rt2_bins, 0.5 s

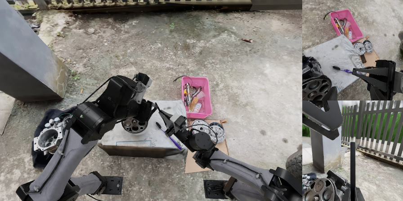R 285 19 523, 67 72 16, 72 -69 11, 7. L 282 68 604, 44 -56 -70, -50 -80 32, 47. Camera 50 47 1106, 45 3 -89, 3 -100 -2

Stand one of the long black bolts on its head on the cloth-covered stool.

0 128 128 128 128 128 127 255 139 111 109 136 139 124 129
